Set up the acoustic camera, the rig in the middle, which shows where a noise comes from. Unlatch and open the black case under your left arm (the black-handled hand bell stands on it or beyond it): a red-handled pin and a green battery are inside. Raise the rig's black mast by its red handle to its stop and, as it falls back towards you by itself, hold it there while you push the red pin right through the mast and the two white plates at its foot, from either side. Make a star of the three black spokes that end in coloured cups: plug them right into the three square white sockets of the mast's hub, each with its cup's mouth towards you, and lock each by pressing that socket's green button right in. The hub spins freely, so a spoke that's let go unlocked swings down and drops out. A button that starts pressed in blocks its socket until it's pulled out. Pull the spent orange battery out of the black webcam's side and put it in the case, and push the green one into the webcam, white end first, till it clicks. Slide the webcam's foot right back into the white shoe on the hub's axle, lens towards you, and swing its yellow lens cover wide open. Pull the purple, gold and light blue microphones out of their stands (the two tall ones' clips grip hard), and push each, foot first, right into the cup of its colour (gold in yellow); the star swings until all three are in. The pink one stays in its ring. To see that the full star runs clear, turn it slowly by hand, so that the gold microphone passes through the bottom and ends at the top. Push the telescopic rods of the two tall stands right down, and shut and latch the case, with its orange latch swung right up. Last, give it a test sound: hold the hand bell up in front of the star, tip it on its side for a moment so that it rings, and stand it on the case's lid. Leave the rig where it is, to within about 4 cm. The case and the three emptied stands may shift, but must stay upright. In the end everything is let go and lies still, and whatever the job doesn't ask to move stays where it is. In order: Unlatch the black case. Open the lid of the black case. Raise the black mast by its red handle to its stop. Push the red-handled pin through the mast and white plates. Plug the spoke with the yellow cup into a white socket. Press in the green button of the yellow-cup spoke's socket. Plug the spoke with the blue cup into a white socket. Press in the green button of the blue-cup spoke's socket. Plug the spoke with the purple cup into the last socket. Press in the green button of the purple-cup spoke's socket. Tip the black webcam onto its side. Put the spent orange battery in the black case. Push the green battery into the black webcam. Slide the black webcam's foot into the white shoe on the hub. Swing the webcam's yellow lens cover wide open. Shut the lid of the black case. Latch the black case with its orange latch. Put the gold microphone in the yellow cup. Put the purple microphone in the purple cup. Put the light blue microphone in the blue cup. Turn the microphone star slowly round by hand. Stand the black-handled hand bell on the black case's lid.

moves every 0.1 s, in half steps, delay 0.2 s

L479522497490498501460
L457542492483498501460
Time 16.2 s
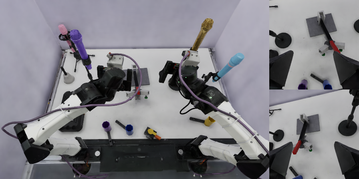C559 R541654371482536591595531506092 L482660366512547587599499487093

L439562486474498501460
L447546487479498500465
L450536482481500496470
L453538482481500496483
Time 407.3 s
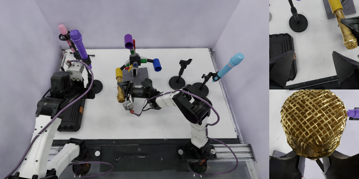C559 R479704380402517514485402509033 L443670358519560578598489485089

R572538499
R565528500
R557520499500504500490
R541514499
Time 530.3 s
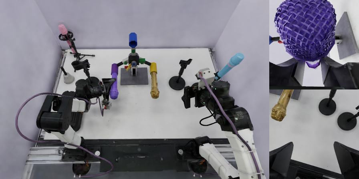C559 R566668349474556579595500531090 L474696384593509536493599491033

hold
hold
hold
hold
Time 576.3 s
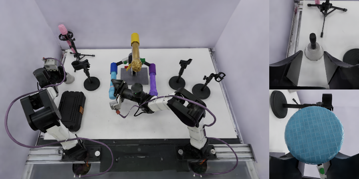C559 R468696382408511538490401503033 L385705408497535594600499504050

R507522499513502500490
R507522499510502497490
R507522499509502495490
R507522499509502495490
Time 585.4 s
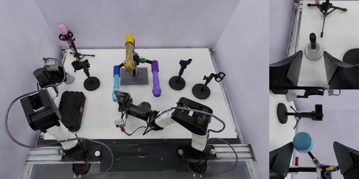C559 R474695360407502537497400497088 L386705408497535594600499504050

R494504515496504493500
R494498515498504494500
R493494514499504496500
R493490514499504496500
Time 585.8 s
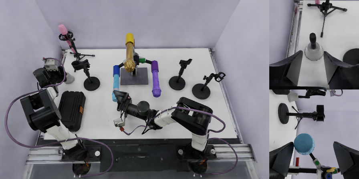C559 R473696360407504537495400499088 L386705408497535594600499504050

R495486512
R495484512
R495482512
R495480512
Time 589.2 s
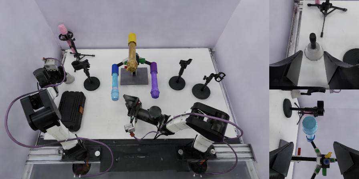C559 R487696353408506538493400499088 L386705408497535594600499504050

R504500502
hold
hold
hold
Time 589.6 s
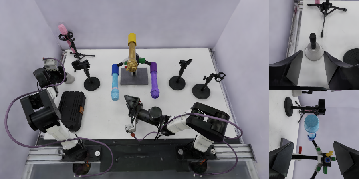C559 R488696353408506539493400499088 L386705408497535594600499504050

R486502527500500497500
R473504552499500493500
R457506573498500488500
R447514586497498484500
R446530582495496478500
R448540572492494475500
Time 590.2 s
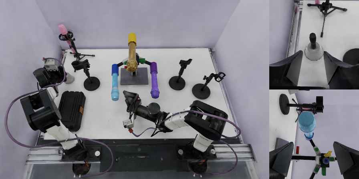C559 R485693362409505542494400498088 L386705408497535594600499504050

R459542548493494480500
R460540539495494481500
R460540534494494484500
R463532531496494485500
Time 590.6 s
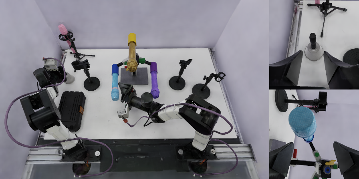C559 R479694371410510542489401500088 L386705408497535594600499504050

R467528533497496490500
R471526527497496490500
R469526526498496491500
R476526521498496491500
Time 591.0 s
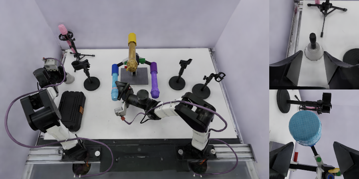C559 R475696375410513541486401501088 L386705408497535594600499504050

R479524518498496491500
R479522518498496491500
R477520519499496493500
R476522521499496493500
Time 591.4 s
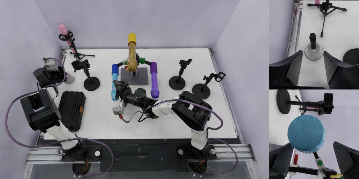C559 R473697376410514541486401501088 L386705408497535594600499504050

R477524519498496491500
R481522518498496491500
R486520514499496493500
R491520511498496494500
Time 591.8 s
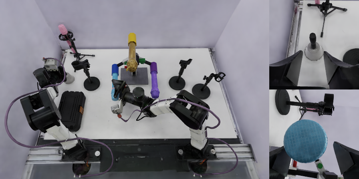C559 R471697378410514541485401501088 L386705408497535594600499504050

R489522509498496494500
R489520509498496494500
R489520509498496494500
R492518506498496494500
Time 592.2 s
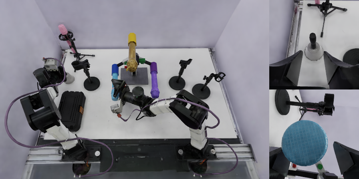C559 R470697378410514541485401501088 L386705408497535594600499504050

R495512504499498496500
R497504500
hold
hold
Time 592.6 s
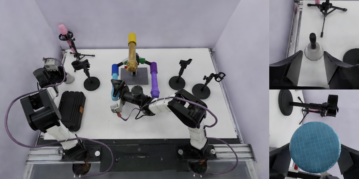C559 R470700379410517539483402502088 L386705408497535594600499504050

hold
hold
R500500500500500500460
R500500500500500500460
R500500500500500500460
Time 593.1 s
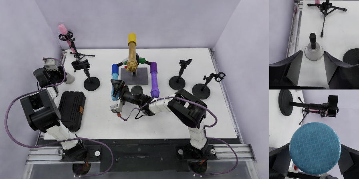C559 R470700379410517539483402502079 L386705408497535594600499504050

R500500500500500500460
R500500500500500500460
R500500500500500500462
R500500500500500500462
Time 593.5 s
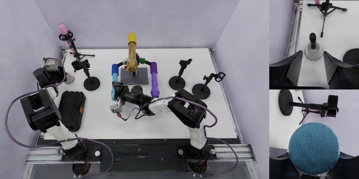C559 R470699379410517539483402502039 L386705408497535594600499504050

R500500500500500500462
R514512501494500500490
R528524500489500499490
R541536499486500499490
R557546499485500497490
R567550499485502497490
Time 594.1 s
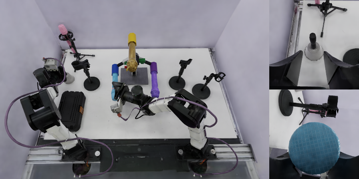C559 R470700379409517538483402502039 L386705408497535594600499504050

R568546497486504499490
R572540499487506500490
R574534501488506502490
R574526501491506502490
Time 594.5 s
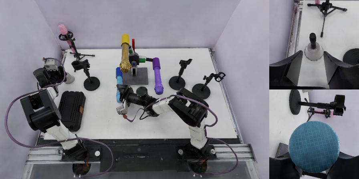C559 R477707378409520535480402505039 L386705408497535594600499504050

R575522502491508502490
R578518502491510502490
R579512504491512502490
R579506504494512502490
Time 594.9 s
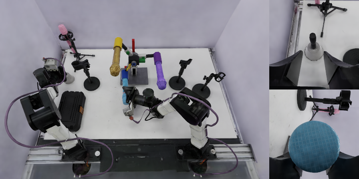C559 R486712378409521535480402508039 L386705408497535594600499504050

R578500505495514504490
R578494505497514503490
R579488507498516504490
R579484507500514503490
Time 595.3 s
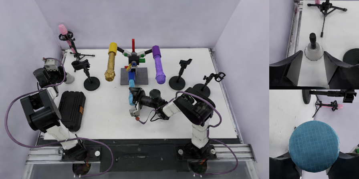C559 R495713378410522537480402510039 L386705408497535594600499504050

R577480508503514503490
R576474509503512503490
R574470511505510503490
R573466509507508502490
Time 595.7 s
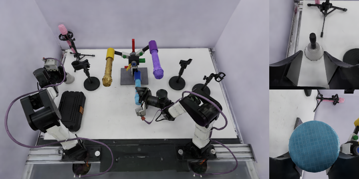C559 R504712379411522540481403512039 L386705408497535594600499504050

R572462510507508502490
R570458512507508499490
R566454513507506499490
R563450512510506499490
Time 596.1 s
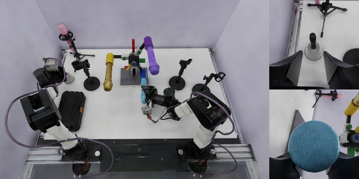C559 R513709380411521540482402512039 L386705408497535594600499504050

R560448512510506499490
R557444515512506498490
R553442513512504498490
R547438513512504498490
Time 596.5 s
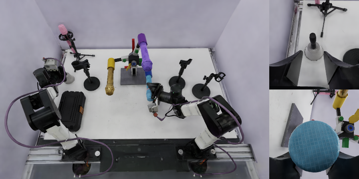C559 R520703381411521540483402512039 L386705408497535594600499504050

R540436516510502499490
R531434515507502499490
R529432515507500499490
R524428516509502498490
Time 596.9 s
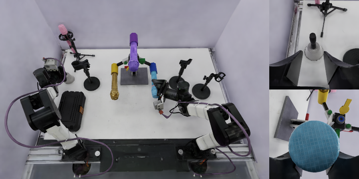C559 R526696382411520540483402510039 L386705408497535594600499504050

R523424518510500499490
R519422516510500499490
R514422514510500499490
R509420514512500498490
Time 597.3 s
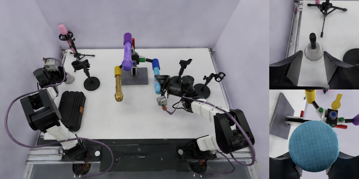C559 R529687384410520540483402511039 L386705408497535594600499504050

R505422512509500498490
R502428512506500498490
R499434511
R495440510
